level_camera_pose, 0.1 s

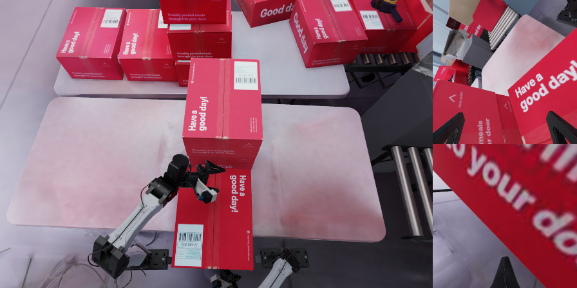R 28 1292 -9, -43 22 88, 73 -48 48, 0. L 15 943 285, 93 36 9, -24 76 -60, 94. Camera 1248, 1 91 42, 100 -1 0
R507823248457522588573452548000 L504736321593536509476576440094

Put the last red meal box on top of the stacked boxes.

R506820249455518588573450547000 L491738318592539505477564427095
